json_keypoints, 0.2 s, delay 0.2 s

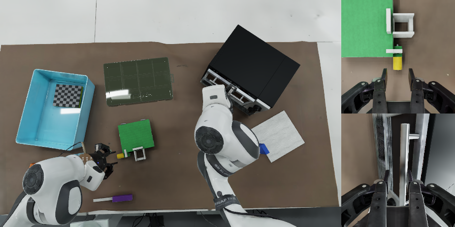R 634 -202 173, 52 -37 -77, 63 -45 63, 30. L 387 251 68, 6 -30 -95, -98 -19 0, 40. Camera 458 19 877, 14 -1 -99, -1 -100 1
{"right": {"points": [571.9, -158.0, 265.8, 618.4, -190.8, 157.3, 649.5, -213.3, 188.7]}, "left": {"points": [380.0, 286.8, 182.6, 357.5, 245.2, 68.4, 416.3, 256.4, 68.4]}}

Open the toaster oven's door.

{"right": {"points": [514.1, -113.5, 201.5, 578.6, -160.9, 108.6, 603.1, -179.2, 148.6]}, "left": {"points": [380.2, 286.9, 183.1, 357.6, 245.2, 68.9, 416.1, 256.4, 68.8]}}
